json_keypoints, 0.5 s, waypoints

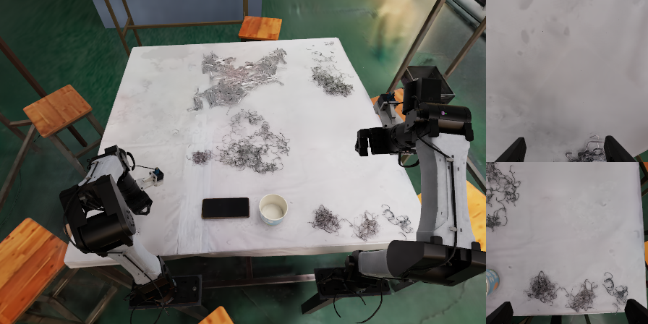R 279 -328 306, 46 -1 -89, -1 -100 1, 95. L 264 386 54, -5 0 -100, -72 -69 3, 68. Camera -139 37 868, 57 -1 -82, -5 -100 -2
{"right": {"points": [223.6, -326.6, 412.6, 279.7, -270.8, 305.7, 278.2, -385.4, 306.5]}, "left": {"points": [269.9, 386.3, 173.9, 232.7, 355.8, 55.5, 295.9, 416.4, 52.5]}}

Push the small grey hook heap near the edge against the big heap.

{"right": {"points": [223.5, -326.5, 412.6, 279.6, -270.7, 305.7, 278.1, -385.3, 306.6]}, "left": {"points": [152.8, 471.9, 182.4, 121.3, 438.3, 63.4, 179.2, 502.7, 61.4]}}
